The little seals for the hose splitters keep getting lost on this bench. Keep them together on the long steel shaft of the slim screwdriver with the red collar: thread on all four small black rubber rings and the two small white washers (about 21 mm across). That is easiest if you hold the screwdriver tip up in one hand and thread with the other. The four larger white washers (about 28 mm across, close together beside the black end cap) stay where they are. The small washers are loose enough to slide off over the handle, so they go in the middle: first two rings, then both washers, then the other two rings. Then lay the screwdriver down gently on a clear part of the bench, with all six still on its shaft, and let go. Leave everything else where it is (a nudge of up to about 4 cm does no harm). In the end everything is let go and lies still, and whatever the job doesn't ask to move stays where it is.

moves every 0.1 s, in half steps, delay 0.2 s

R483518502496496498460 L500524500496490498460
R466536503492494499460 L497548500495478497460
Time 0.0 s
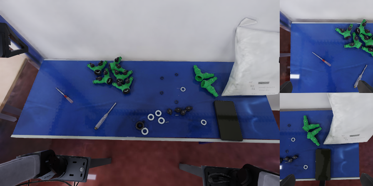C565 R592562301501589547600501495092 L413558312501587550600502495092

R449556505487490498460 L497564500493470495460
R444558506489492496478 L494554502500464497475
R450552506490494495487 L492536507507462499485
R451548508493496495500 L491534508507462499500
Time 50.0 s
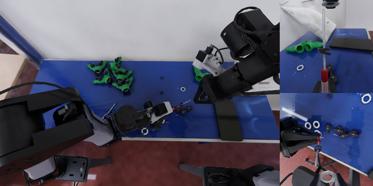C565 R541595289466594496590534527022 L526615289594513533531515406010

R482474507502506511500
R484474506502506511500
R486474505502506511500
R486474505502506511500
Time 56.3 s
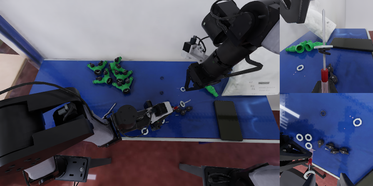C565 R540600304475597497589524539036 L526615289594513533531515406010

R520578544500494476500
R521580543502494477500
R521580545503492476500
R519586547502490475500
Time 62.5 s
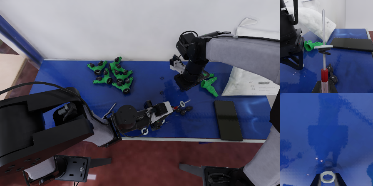C565 R544629317498600495588504548020 L526615289594513533531515406010

R486350441500524537500
R484340427497528542500
R488368441499522533500
R485370434499522535500
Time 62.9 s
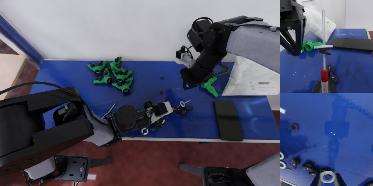C565 R543613311483598496590517539020 L526615289594513533531515406010

R478370426497524540500
R480388422498522534500
R481410424500516524500
R484440429498510515500
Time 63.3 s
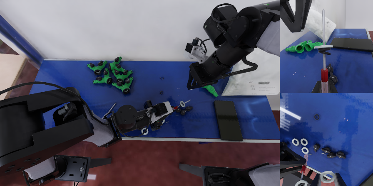C565 R541599304469595497590531531020 L526615289594513533531515406010

R489464438495508510500
R488468447497506508500
R488464452501504507500
R489460457505504509500
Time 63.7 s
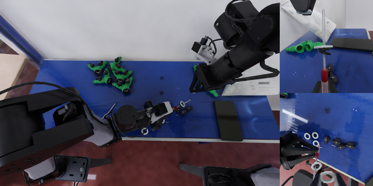C565 R540597298465594496590534526020 L526615289594513533531515406010

R489460457505504509500
R490462458505504509500
R491464465505502509500
R493466471505502509500
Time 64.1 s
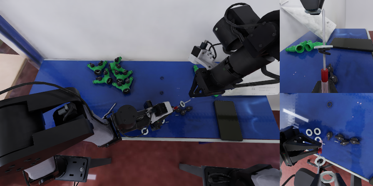C565 R539596294465594496590535526020 L526615289594513533531515406010

R493466477504502507500
R494466478505502509500
R494464478507502508500
R494464478507502508500
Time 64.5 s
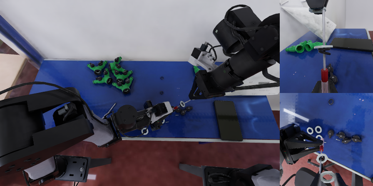C565 R539596293465593496590535525020 L526615289594513533531515406010

R496468483505502506500
R498480486
R499492493
hold
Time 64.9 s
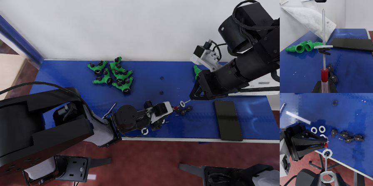C565 R538592291462592499589537526020 L526615289594513533531515406010

hold
hold
hold
hold
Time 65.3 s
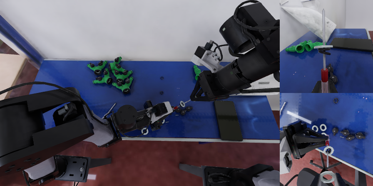C565 R538592290462592498589537525020 L526615289594513533531515406010

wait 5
R498502501
R497506500
R496510501500498500500
R496514501
R497514503
R498514501
R498514501
